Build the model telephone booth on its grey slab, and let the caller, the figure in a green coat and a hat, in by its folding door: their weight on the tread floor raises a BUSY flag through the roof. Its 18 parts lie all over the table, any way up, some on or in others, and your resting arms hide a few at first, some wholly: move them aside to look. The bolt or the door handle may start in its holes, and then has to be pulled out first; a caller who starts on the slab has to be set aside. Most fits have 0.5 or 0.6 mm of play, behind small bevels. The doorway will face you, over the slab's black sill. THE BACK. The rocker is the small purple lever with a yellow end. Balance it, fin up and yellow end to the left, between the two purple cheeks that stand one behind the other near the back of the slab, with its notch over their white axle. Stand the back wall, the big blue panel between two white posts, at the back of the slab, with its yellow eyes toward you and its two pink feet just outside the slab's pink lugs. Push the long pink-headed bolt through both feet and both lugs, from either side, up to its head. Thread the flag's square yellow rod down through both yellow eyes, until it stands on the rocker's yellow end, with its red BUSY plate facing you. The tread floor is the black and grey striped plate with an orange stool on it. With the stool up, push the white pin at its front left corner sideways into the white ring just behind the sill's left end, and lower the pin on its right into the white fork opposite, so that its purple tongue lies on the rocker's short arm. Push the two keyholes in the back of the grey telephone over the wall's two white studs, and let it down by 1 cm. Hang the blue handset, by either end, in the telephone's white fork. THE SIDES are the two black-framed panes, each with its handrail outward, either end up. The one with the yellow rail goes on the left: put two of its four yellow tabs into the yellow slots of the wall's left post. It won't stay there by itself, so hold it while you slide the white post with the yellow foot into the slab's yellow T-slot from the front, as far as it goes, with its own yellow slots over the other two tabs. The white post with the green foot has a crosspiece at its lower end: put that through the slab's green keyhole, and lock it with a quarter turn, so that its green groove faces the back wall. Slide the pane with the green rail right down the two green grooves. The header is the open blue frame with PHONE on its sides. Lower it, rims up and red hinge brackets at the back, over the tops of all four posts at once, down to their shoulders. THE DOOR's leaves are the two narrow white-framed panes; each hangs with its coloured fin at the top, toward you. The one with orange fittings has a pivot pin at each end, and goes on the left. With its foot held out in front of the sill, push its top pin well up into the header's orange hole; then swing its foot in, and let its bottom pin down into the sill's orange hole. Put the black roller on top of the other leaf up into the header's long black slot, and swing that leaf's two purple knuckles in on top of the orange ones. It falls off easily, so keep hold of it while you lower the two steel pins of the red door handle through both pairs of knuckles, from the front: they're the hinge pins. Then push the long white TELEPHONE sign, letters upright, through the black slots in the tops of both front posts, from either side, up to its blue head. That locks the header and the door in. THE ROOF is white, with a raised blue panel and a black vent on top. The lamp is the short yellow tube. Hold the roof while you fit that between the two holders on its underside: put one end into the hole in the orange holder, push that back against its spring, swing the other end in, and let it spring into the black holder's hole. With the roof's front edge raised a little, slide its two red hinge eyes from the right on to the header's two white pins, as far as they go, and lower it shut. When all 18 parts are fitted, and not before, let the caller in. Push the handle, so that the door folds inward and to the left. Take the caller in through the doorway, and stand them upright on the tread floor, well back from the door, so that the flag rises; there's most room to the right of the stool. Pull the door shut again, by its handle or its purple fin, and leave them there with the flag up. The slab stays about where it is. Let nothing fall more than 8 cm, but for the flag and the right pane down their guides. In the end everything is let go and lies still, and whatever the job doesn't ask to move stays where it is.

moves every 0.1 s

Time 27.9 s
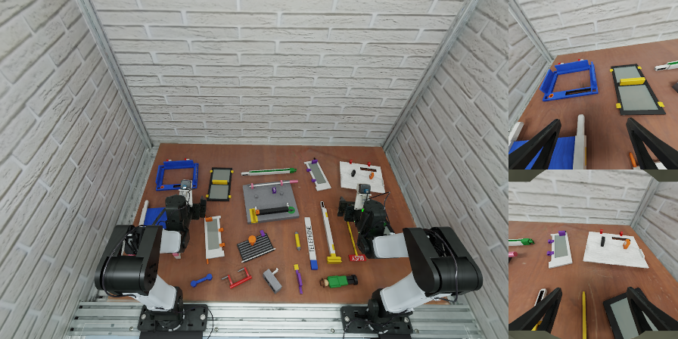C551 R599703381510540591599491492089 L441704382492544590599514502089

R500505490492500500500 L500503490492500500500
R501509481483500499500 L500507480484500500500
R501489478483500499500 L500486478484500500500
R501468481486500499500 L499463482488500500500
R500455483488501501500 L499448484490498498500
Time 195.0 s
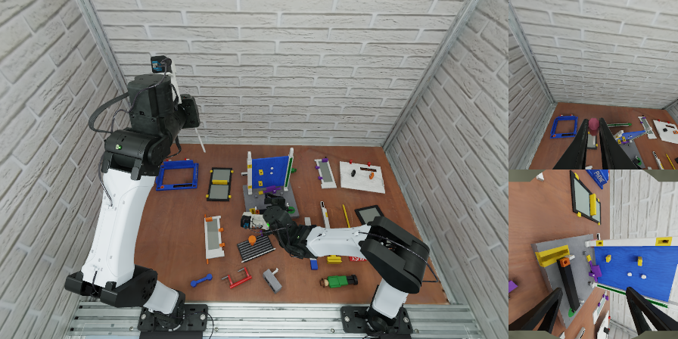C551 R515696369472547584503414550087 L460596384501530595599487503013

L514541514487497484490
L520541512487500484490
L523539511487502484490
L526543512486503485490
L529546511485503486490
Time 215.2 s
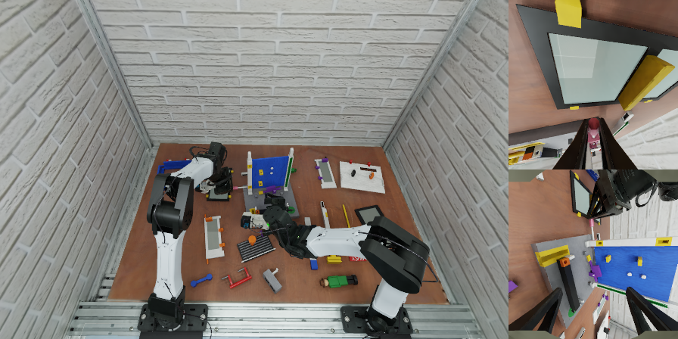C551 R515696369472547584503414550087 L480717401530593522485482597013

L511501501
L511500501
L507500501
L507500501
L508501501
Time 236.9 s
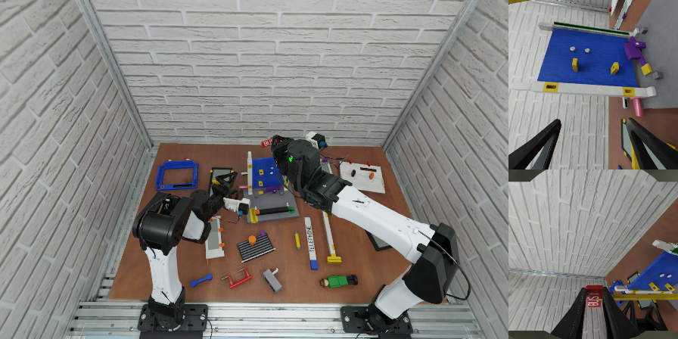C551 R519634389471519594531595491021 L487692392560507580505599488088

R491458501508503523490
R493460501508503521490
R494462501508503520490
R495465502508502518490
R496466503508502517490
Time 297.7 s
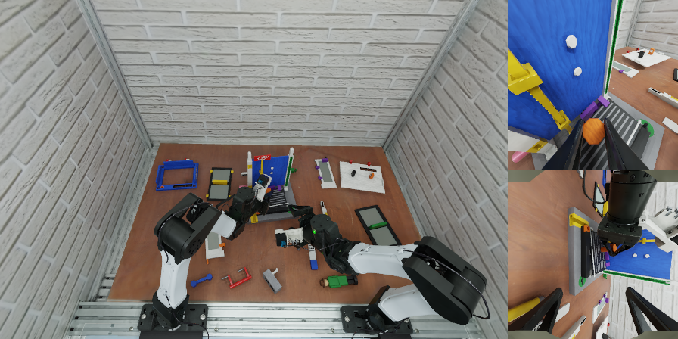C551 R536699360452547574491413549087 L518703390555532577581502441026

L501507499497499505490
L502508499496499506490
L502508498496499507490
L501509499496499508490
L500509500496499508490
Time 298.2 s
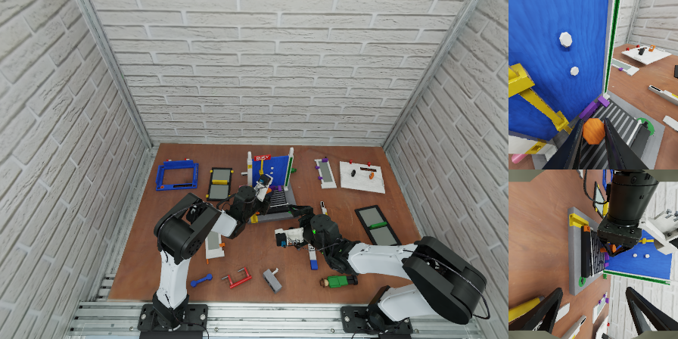C551 R536699360452547574491413549087 L518703390555534576580503440026

L500509500496498508490
L500509500496498509490
L500509500496498509490
L501507501497498508490
L502504501498498507490
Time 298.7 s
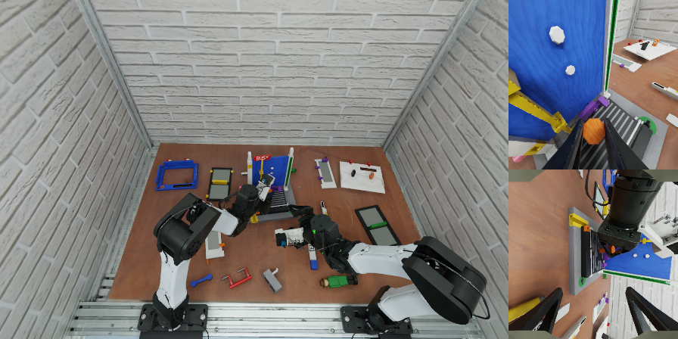C551 R536699360452547574491413549087 L518704390553538576580506441026

L502504501499499506490
L502503501499499506490
L501503501499499505490
L501503501499499505490
L501502501499499504490
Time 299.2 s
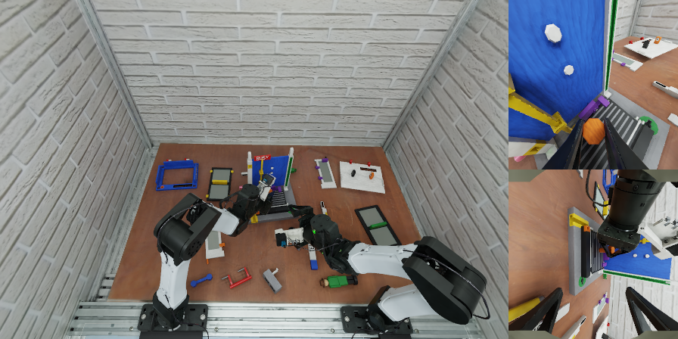C551 R536699360452547574491413549087 L519705390552540576581508441026

L501502501499499504490
L501502500499500503490
hold
hold
hold
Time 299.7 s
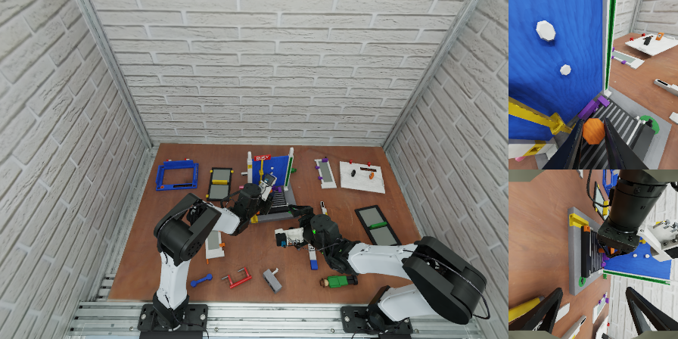C551 R536699360452547574491413549087 L519705390551542576580509441026

hold
L500499500501500500490
L500499500501500500516
L500499500501500500516
L500500500501500499512
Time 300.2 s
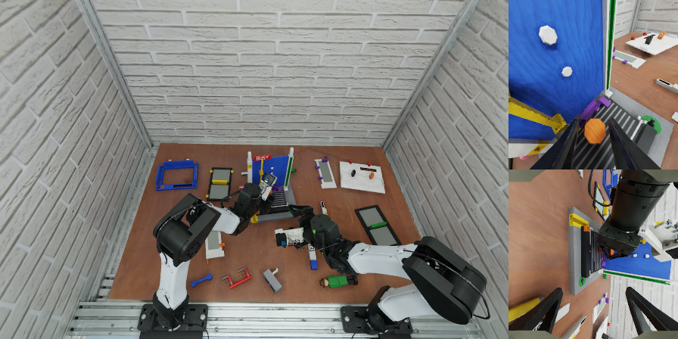C551 R536699360452547574491413549087 L518704390550542576580511442040

hold
L501502499
L501502499
L501502499
L501503498
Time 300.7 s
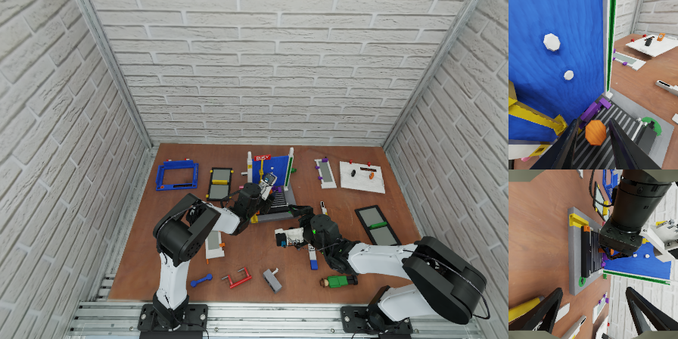C551 R536699360452547574491413549087 L519703391550540577581511442040

L499504497
L498504495
L496503493
L496501492
L495496491
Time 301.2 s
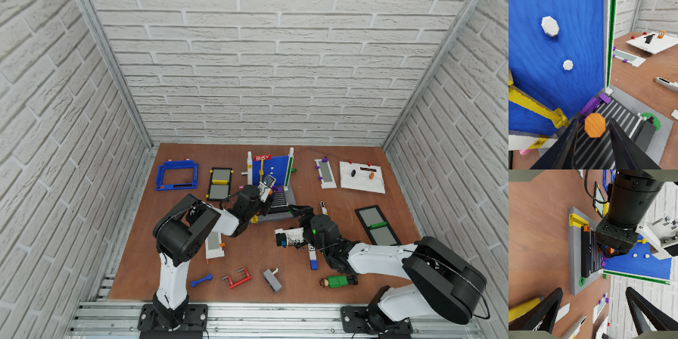C551 R536699360452547574491413549087 L517705389549542576581510442040

L495491490
L494488489
L494489489
L494491489
L495493490
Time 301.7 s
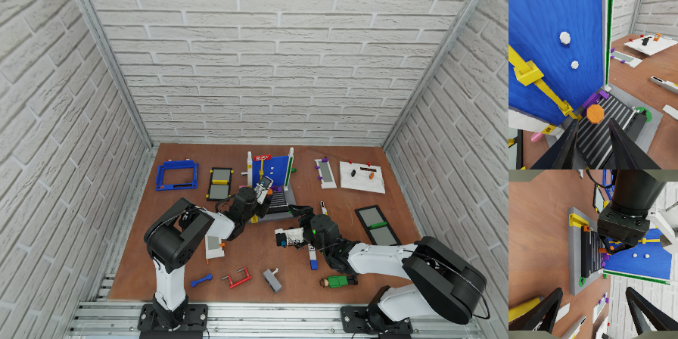C551 R536699360452547574491413549087 L515702385550540577581510442040

L496495491
L496496491
L496497491
L495496490
L497497493
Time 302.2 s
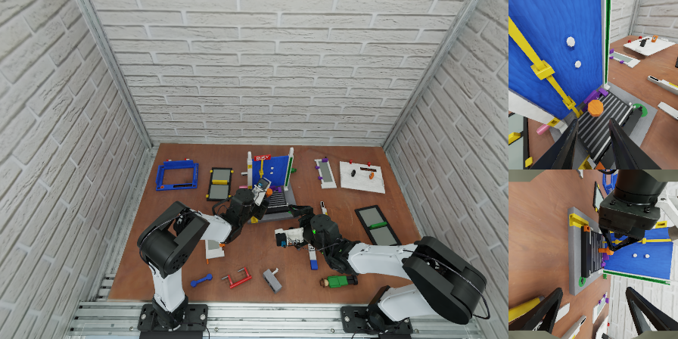C551 R536699360452547574491413549087 L513700383550540577581510442040

L499498495
L500501496
L500502496
L500502496
L499502497
L499502497
L499502498
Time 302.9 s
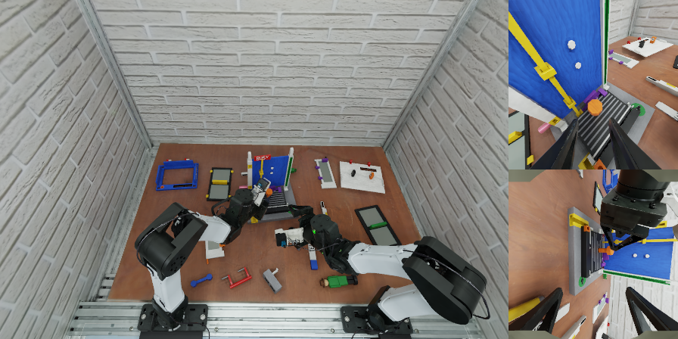C551 R536699360452547574491413549087 L513699382550540577581510442040

L500502498
L500502499
hold
hold
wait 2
R501508495494495495500 L488502490493497504500
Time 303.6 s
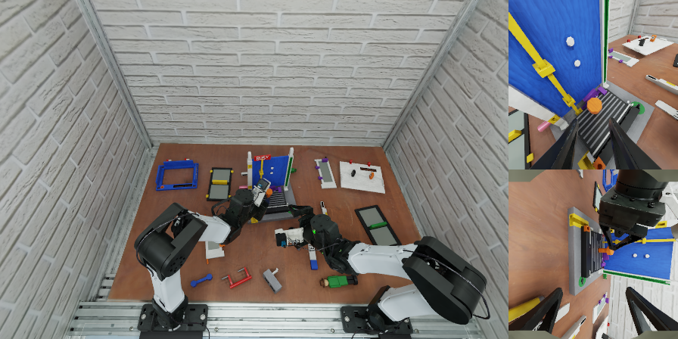C551 R536699360452547574491413549087 L513700382550541576581510442040

R501516489489490490500 L477503481486494509500
R502515487487488489500 L467495477484492510500
R503509489487488489500 L462489478484490510500
R505507489487488490500 L458491480484489510500
R505507490489490492500 L465498485485490509500
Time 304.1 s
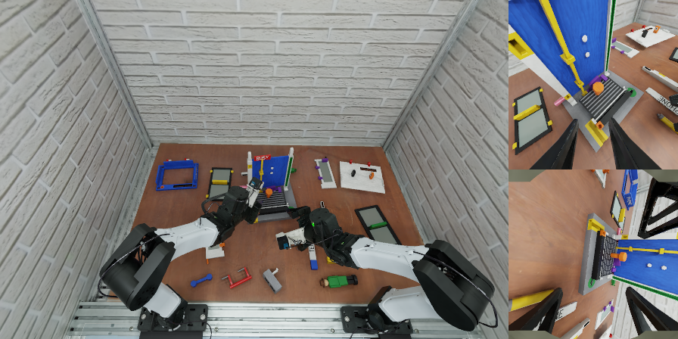C551 R536702357449561561476422558087 L504693372542555572583507445040

R506504487488489493500 L463494494487489508500
R507501486486488493500 L462487500489488507500
R507495486486488493500 L458478502491488506500
R506495488488489495500 L465478503494490504500
R509489481485486496500 L458474502492488504500
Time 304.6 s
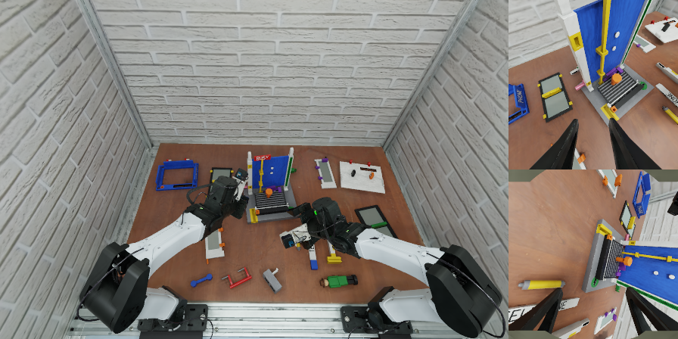C551 R538700354447571547465432564087 L491685372531564570589506455040

R513481477480483496500 L449471501489485504500
R509477478480482499500 L446469498489484504500
R503482476481482501500 L451470493490486503500
R500495471480482501500 L456478487489488503500
R501504473482486500500 L468490488490491503500
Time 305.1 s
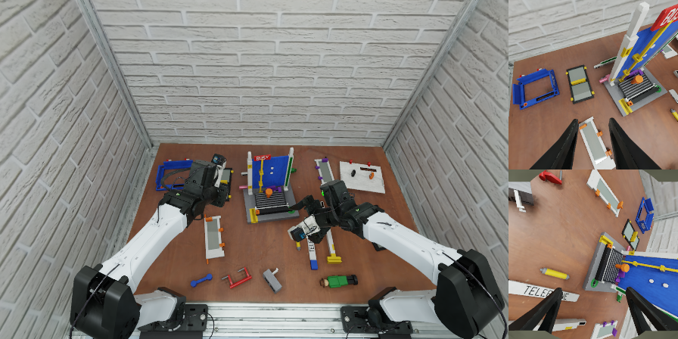C551 R539690352440576525455442568087 L473673372517571569596505472040

R498510475482487501500 L468490486490491502500
R496514474482488503500 L467487483491491501500
R493516475481488504500 L460480482492489501500
R495512480485491504500 L470482487494492500500
R494509480485491504500 L472484483493492500500
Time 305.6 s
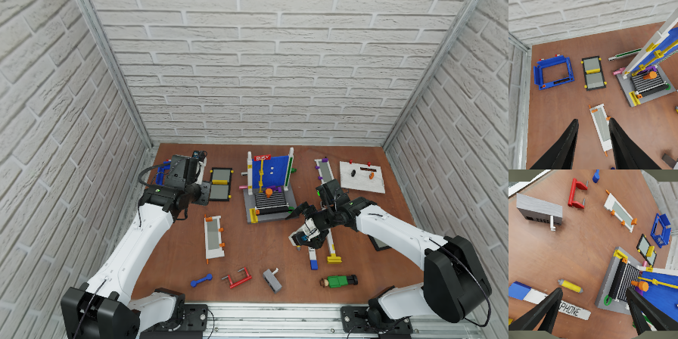C551 R537695345437577505448453571087 L460667366508576564599504483040

R494508479484491505500 L471488479492492500500
R494511476482491505500 L465486475491490500500
R496509480485493504500 L474487480494492500500
R496508478484493505500 L476486478494492499500
R496507476482493506500 L475488475493491499500
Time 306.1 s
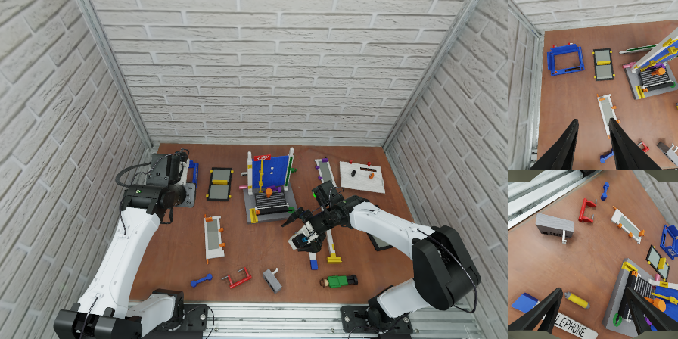C551 R535698340433574489444460572087 L450662359502581559600502494040

R495509474480493506500 L469486472492489499500
R494509470476493507500 L468482469494488499500
R493508467474492509500 L470482467494488498500
R493507466472493510500 L474483473497490499500
R493504467472494510500 L479483482500491499500
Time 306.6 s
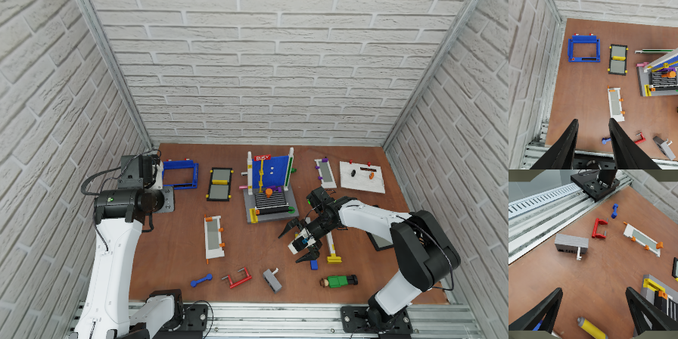C551 R532704332430564468441474576087 L438655349494583556599500512040

R494501471473496510500 L488489491500495500500
R495499473475497509500 L494494496
R495497476476498509500 L497496499
R496496478478499508500 L497497500
R495497481479500508500 L497496501
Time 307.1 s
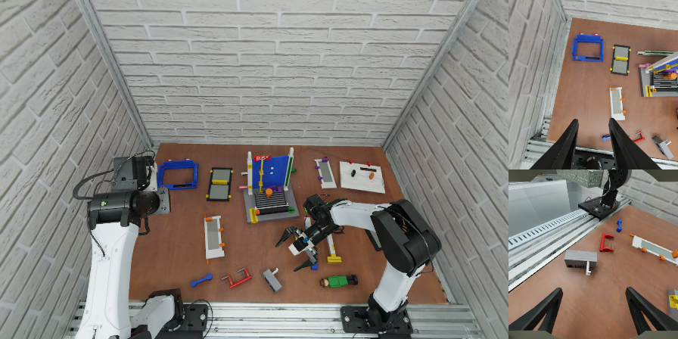C551 R530707326426549454441485579087 L436654347492582556599499515040

R494498483480501508500 L497496501
R490504483482502507500 L498497501
R488508483484502506500 L498500501
R489509485486502504500 L499502501
R492508486488501502500
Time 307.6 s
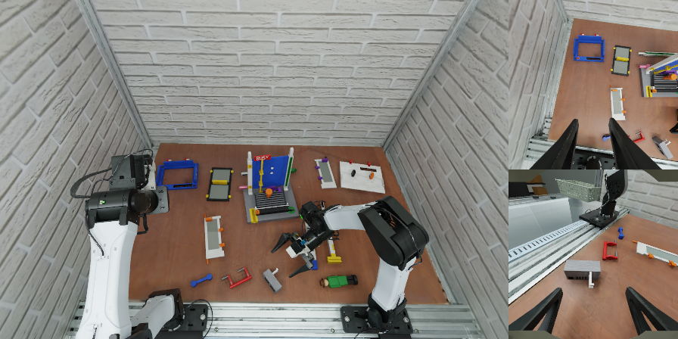C551 R526710322423538449442489581087 L435653347492583556599500515040

R496507487489501500500
R499506485490500499500
R501506485490500498500
R501506484490500498500
R502507484489499497500
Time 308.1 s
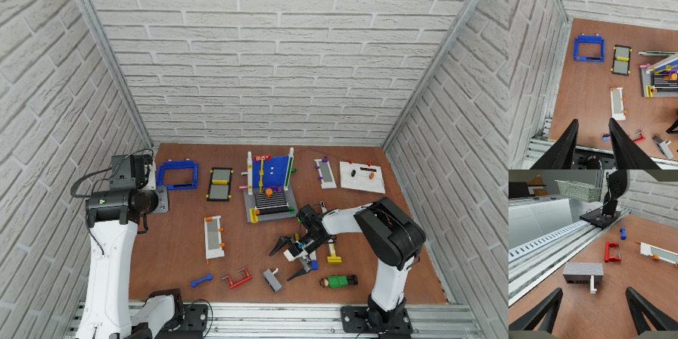C551 R525712320423537448441490580087 L435653347492583556599500515040

R502507484489499497500
R503505487490500498500
R503503489491500498500
R503502490491500498500
R503501490491500498500
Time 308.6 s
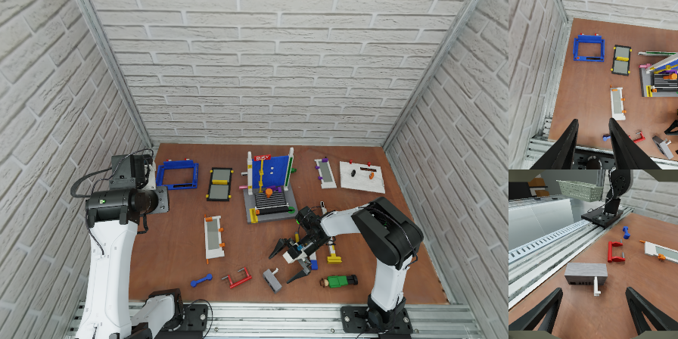C551 R524713319424537447441492580087 L435653347492583556599500515040

R503501490491500498500
R503501490491500498500
R503501491492500498500
R503500492493500499500
R503499495495500499500
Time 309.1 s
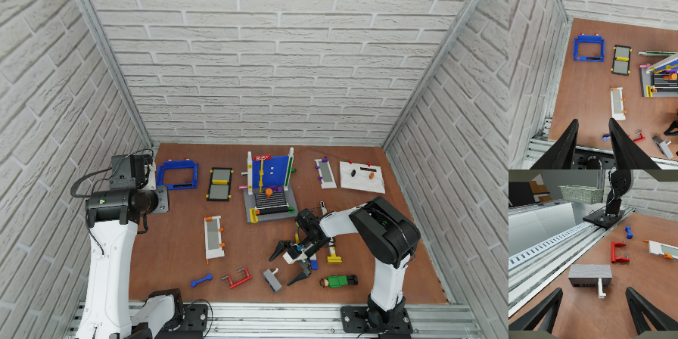C551 R525713317424535445441498580087 L435653347492583556599500515040

R502499497
hold
hold
hold
hold
R495506497
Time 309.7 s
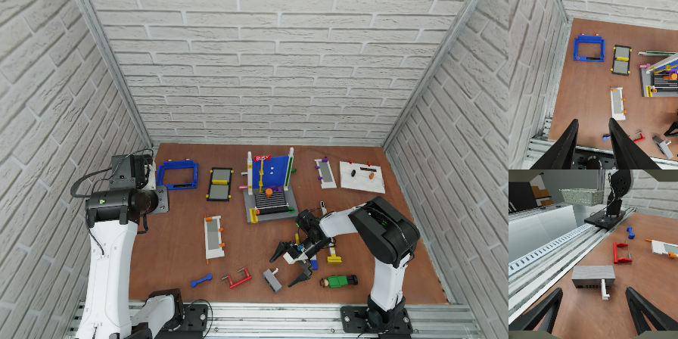C551 R525713316424534444441500580087 L435653347492583556599500515040

R491511494502500501500
R488513492
R487512496503500502500
R487509501503501502500
R488508503503501502500
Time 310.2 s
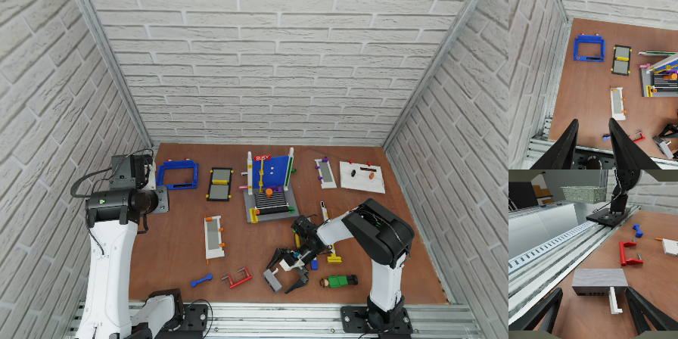C551 R523717312425534443439501580087 L435653347492583556599500515040

R491506502503501502500
R491506501503501502500
R491506501503501501500
R491506501
R492505502
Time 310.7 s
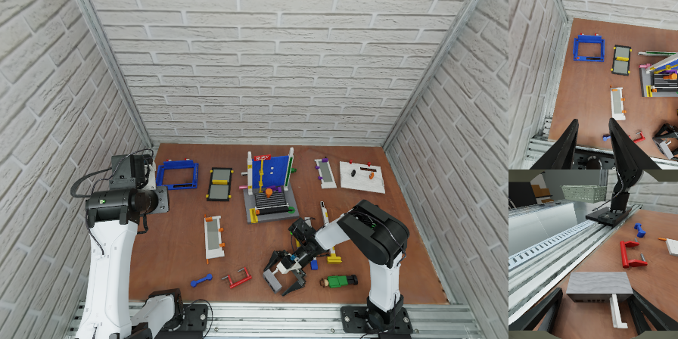C551 R520720310425534443439500580087 L435653347492583556599500515040

R494504503
R496503504
R496502504
R497502503
R497502503
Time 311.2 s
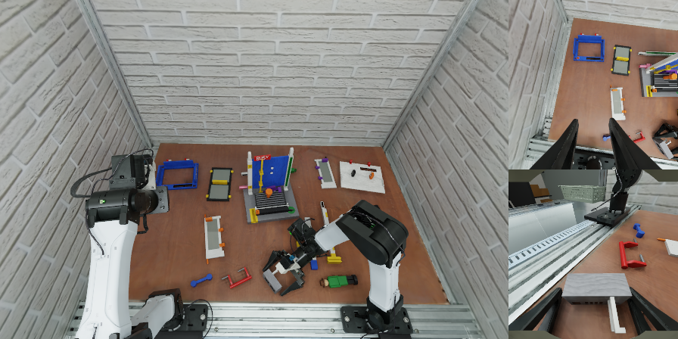C551 R519720311425533444440499580087 L435653347492583556599500515040

R498502503
R499503502502500500468
R500503502501500500468
R500502501501500500483
R500502501501500500488
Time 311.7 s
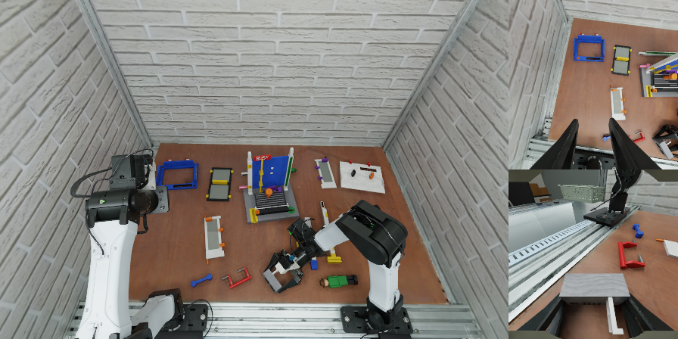C551 R519720311424533444440498580068 L435653347492583556599500515040

R500502501501500499488
R500502501501500500488
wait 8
R502495499499500498490 L507499510502508499500
R504489497497500496490 L514498520505517499500
R504482497498500496490 L520500530506524498540
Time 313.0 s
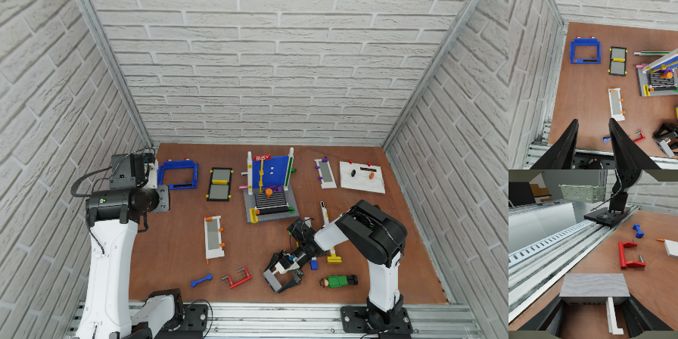C551 R519720311425534444440500580068 L437653349497581558600499507050

R504476497498500497490 L522503536506528498540
R502472500501500498490 L522507539506529498529
R499470503504500500490 L523508539507530498509
R497475508508501501490 L523508537509530498505
R496480511511501501490 L523508536510531498500
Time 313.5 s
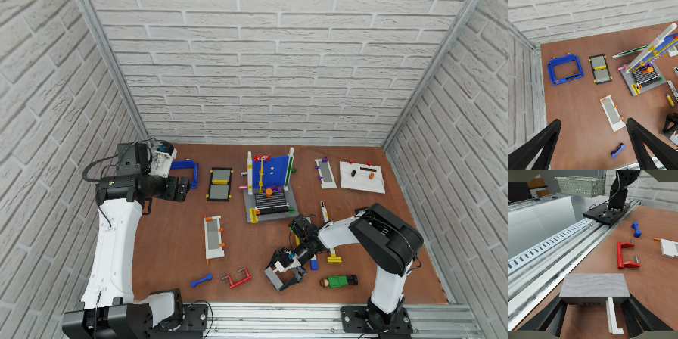C551 R520715312426542447441499581068 L444655363518577561597498474088

R497484515516501499490 L523510534511530498500
R497485519520502497490 L523512532511530497500
R496480523524502497490 L522513530511529497500
R496477526526503497490 L521513529512528497500
R496475528527503497490 L521513528513528497500
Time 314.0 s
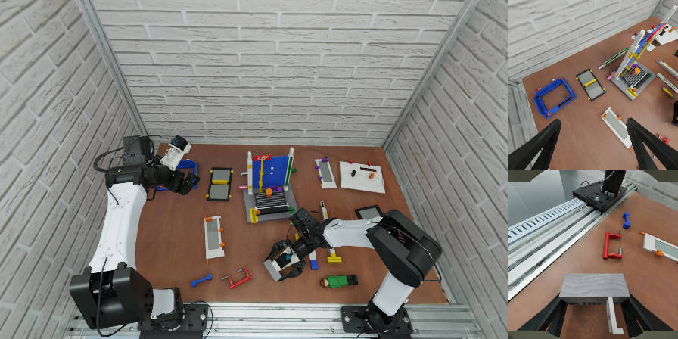C551 R520713320429560463443482580068 L450658375539568562583502445088

R497475529527504497490 L522513526514528497500
R497475531528505497490 L521513525515527497500
R497474532528505497490 L521514523516526496500
R495472535528506498490 L521515521516526496500
R494470538529506499490 L521515520517526496500
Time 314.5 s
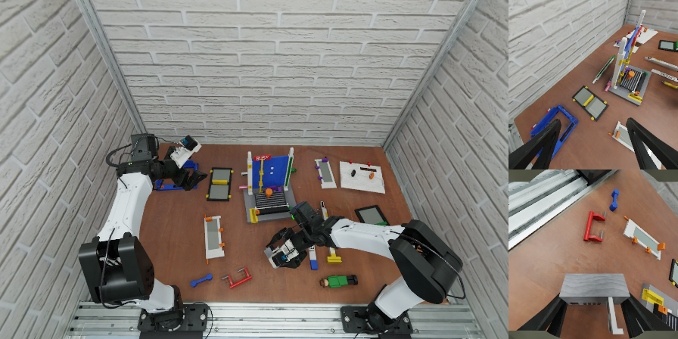C551 R521709331434574489445462574068 L457662386558557558564513424088

R492468540530507500490 L521516519518525496500
R491466542531508501490 L521516517518525495500
R488462544531509503490 L523517514519524495500
R487459546532510504490 L524518513519524495500
R485456548532511505490 L524519510519524494500
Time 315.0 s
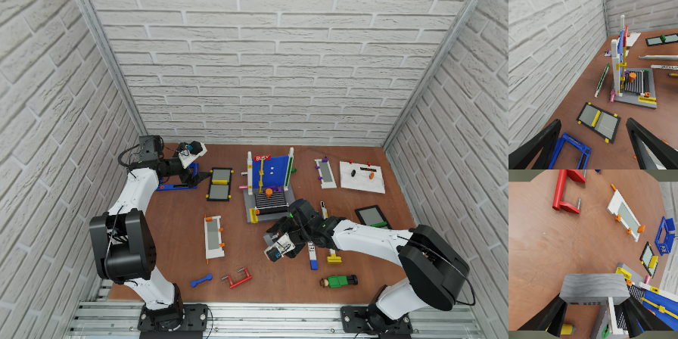C551 R521706343441579519447445565068 L462667394573543553544530415088

R484453549533511506490 L525520509519524494500
R483450550533513507490 L527523506519524494500
R483449550533514507490 L528524503518523494500
R484449548531515508490 L527524499517522493500
R485450547530515508490 L525525497516521493500
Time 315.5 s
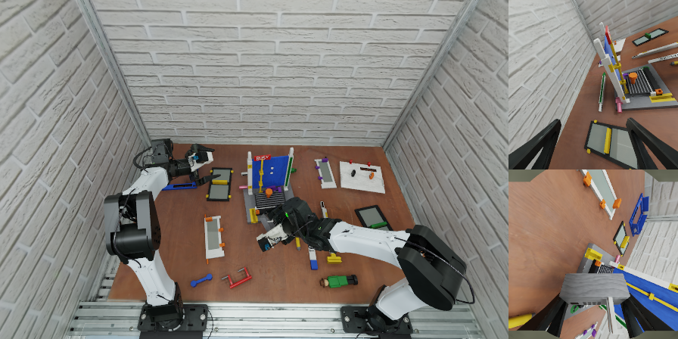C551 R518698357448568552454426550068 L469675400586529542524549416088

R488450545529516509490 L524526494515520493500
R490448543529517509490 L524528492515520493500
R492445540529518511490 L522528489512518493500
R493442538528519512490 L520529488509516493500
R495441535528520513490 L516528487503512494500
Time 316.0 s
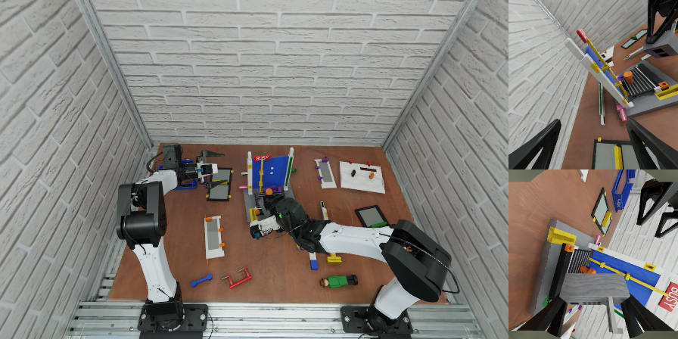C551 R517691369461550577462415536068 L476683400594518529512563423088

R497441533527521514490 L512527488498509495500
R500442529526521514490 L509521488496506495500
R503444526524521515490 L507517489495505496500
R506445522523521516490 L505514489495504496500
R508447519523522517490 L505513490494504496500
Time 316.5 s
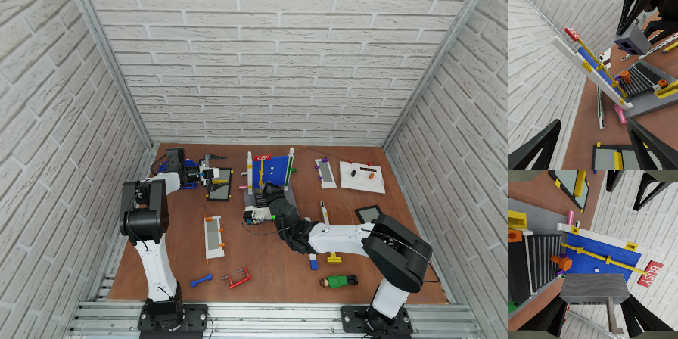C551 R518683378480528594473406522068 L478685400595516527510566425088

R510451516522522518490 L505513490493504497500
R511455514521522518490 L505514489492504497500
R511460512519521518490 L504513490493503497500
R511465511518520518490 L503509492495502498500
R508472509516517517490 L501504495497501499500
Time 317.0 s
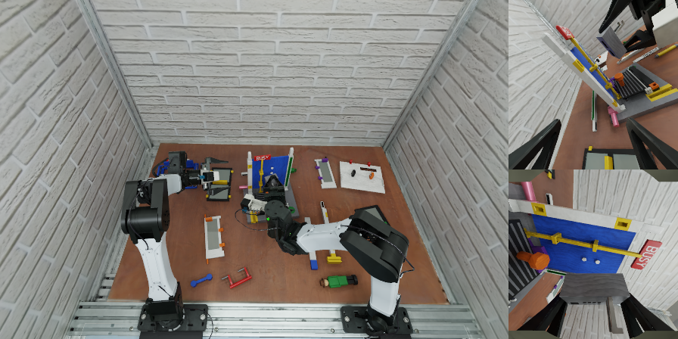C551 R521680382501512599484402512068 L479689398596515523509561422088

R506478508514514516490
R504481507512510514490
R502482507511508514490
R502484509510506513490 L500498502
R501487510509505512490 L500498502
